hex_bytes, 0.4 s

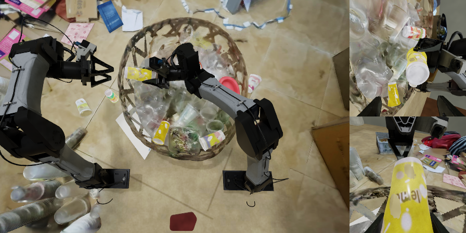R -118 584 318, -98 22 4, 1 -14 99, 50. L -243 544 304, 89 44 14, 44 -90 -1, 70. Camera 964, -1 97 25, 100 1 0

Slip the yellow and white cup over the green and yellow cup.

8008008008007F08007BC7FD8118017FF7F58023EE
